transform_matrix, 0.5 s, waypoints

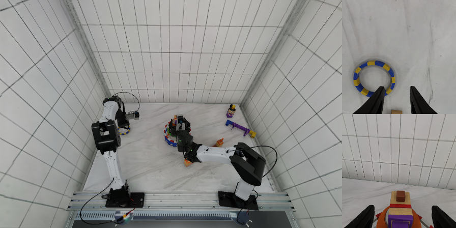R 374 17 244, 99 11 -3, 11 -99 3, 73. L 433 367 98, 3 -16 -99, -93 -36 3, 31. Camera -129 61 893, 65 0 -76, 0 -100 0
right matrix: 0.028 0.106 0.994 0.374 0.035 -0.994 0.105 0.017 0.999 0.032 -0.032 0.244; gripper: 0.073
left matrix: 0.356 -0.934 0.031 0.433 -0.921 -0.356 -0.158 0.367 0.158 0.027 -0.987 0.098; gripper: 0.031

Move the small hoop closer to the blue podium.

right matrix: 0.002 0.108 0.994 0.371 -0.004 -0.994 0.108 0.018 1.000 -0.004 -0.002 0.264
left matrix: 0.423 -0.906 0.007 0.431 -0.906 -0.423 -0.015 0.399 0.016 0.000 -1.000 0.068; gripper: 0.030
